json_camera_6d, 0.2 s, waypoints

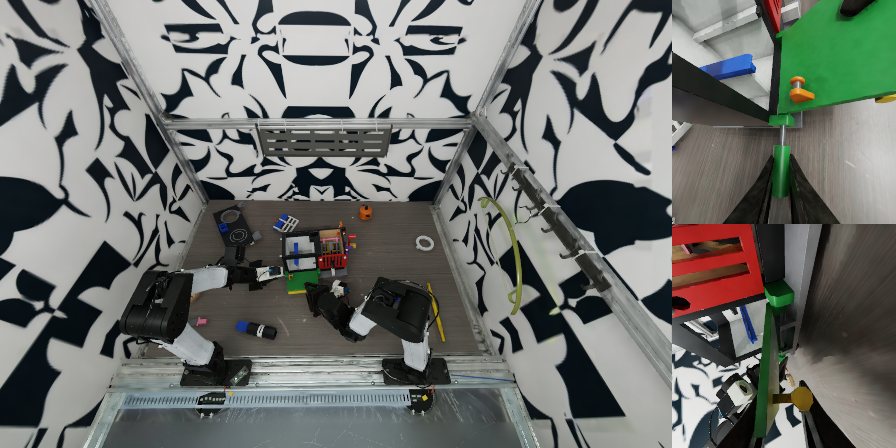R -100 230 882, -61 -33 72, 3 90 44, 30. L -234 198 936, 62 19 76, 11 94 -33, 17. Camera 891, 1 -63 -77
{"right": {"position": [-0.100, 0.230, 0.882], "rotation": [0.791, -0.288, 0.540, 0.027, 0.898, 0.440], "gripper": 0.030}, "left": {"position": [-0.234, 0.198, 0.936], "rotation": [0.781, -0.284, -0.557, 0.109, 0.939, -0.326], "gripper": 0.017}}

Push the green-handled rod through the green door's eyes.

{"right": {"position": [-0.100, 0.230, 0.882], "rotation": [0.790, -0.290, 0.540, 0.027, 0.897, 0.442], "gripper": 0.000}, "left": {"position": [-0.229, 0.209, 0.938], "rotation": [0.760, -0.234, -0.606, 0.106, 0.965, -0.240], "gripper": 0.000}}
